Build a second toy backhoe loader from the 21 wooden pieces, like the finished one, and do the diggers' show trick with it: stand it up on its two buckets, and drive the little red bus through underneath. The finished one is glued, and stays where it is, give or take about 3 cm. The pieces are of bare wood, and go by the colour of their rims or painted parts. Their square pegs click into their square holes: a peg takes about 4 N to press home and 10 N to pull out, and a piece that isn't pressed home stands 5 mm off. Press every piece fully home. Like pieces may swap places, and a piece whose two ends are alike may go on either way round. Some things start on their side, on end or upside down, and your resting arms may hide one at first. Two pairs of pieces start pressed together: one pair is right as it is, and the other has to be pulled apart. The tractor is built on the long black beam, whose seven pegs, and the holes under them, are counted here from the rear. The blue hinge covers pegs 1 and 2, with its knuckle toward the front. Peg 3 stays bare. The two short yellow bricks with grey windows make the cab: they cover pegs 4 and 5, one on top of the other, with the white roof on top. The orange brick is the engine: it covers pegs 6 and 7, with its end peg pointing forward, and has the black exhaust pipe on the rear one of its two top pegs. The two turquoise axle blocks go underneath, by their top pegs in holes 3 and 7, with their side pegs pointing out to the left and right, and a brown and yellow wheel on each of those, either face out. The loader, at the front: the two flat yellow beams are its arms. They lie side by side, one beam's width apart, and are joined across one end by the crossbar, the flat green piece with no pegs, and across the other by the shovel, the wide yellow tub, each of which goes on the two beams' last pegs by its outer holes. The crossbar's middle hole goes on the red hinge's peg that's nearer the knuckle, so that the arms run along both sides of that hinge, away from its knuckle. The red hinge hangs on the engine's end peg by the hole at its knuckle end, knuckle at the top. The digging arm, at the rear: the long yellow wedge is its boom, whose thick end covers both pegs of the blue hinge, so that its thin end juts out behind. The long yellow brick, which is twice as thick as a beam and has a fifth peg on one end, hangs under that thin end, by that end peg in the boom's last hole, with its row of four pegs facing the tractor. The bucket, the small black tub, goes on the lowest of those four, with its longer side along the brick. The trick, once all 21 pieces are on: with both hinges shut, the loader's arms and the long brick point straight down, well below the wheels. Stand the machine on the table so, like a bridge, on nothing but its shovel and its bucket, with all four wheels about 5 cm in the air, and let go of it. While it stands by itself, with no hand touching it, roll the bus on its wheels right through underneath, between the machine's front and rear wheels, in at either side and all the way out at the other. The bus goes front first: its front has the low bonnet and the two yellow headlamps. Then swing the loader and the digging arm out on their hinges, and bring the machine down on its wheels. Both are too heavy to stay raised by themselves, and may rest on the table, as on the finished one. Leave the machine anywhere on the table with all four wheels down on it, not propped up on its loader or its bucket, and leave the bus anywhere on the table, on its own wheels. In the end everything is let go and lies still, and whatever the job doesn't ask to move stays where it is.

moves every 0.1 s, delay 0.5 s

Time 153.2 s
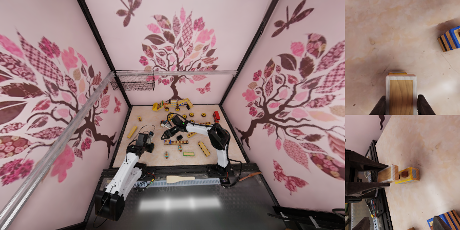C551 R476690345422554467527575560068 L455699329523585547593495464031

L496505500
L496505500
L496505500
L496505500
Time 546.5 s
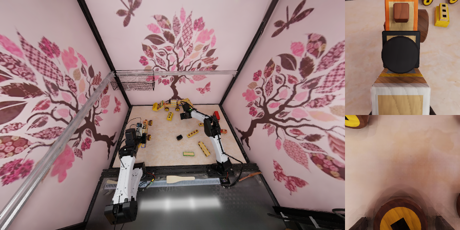C551 R533717425492589545598499519065 L442675343513561579599498486031

hold
hold
hold
hold
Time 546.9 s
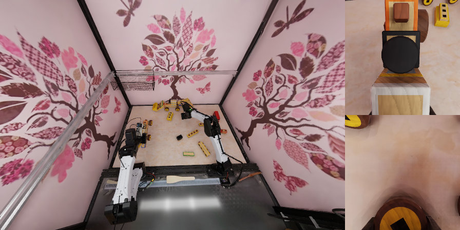C551 R533717425492589545598499519051 L442675343513561579599498486031

R500489499 L504494501499503502490
R500479499 L509488502499507504490
R501465499 L514476503499512508490
R501452500 L517466504499516511490
R497446492497497503490 L519461503499519513490
R495444482493495505490 L520464502498520514490
R488450464484490511490 L521470498496521514490
R482454450478486516490 L522475497495522515490
R479457439474483521490 L522478496494523515490
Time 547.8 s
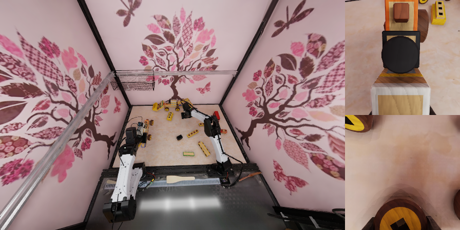C551 R533712426492589545598499519051 L445672345517563576597502477031

R479458433472482524490 L524480495494524515490
R478457430474482529490 L524482495495524515490
R477453430478483533490 L525483494495525515490
R477450431474485533490 L525486493495526515490
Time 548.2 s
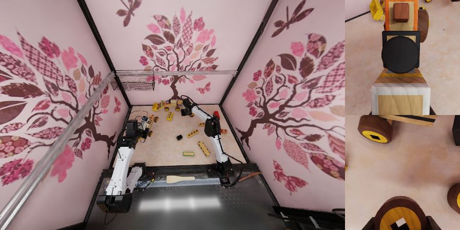C551 R528701421482592536596509526051 L451661348524566571590514458031

R476450434470487532490 L525488492494526515490
R476453440470487535490 L526491491494527514490
R479459439470488539490 L526493489493527514490
R483464443466491538490 L527495488493527513490
